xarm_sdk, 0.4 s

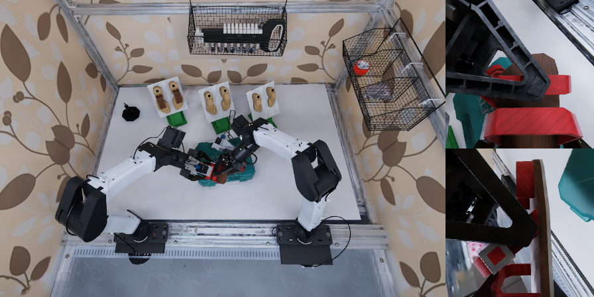R 187 8 163, -52 72 -46, 17 -44 -88, 41. L 208 52 148, -7 -78 -62, -88 35 -34, 63. Camera -122 -27 947, 47 3 -88, 1 -100 -2
right.set_servo_cartesian([186.7, 8.5, 163.5, -117.6, 6.1, 33.1])
right.set_gripper_position(369)
left.set_servo_cartesian([207.9, 51.5, 148.3, -151.3, -45.2, -132.8])
left.set_gripper_position(562)

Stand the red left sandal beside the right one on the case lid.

right.set_servo_cartesian([187.5, 8.5, 163.8, -117.6, 6.1, 33.1])
right.set_gripper_position(543)
left.set_servo_cartesian([207.0, 51.0, 149.8, -151.4, -45.5, -133.1])
left.set_gripper_position(196)
